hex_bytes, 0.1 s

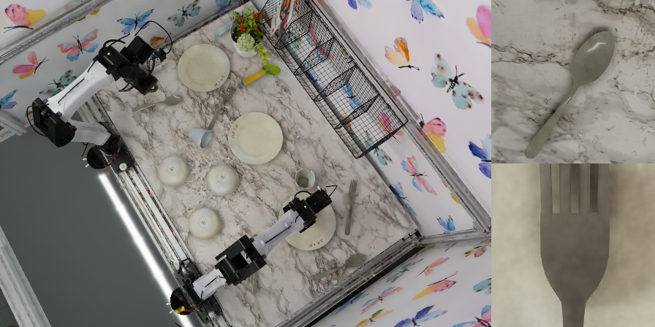R 183 1403 146, 8 100 7, 58 1 -82, 9. L -327 1257 581, 17 97 17, 71 0 -70, 43. Camera 1445, 0 97 23, 100 0 0

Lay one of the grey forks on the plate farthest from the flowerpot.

8008008077F57FC805BE080080080080080080087C
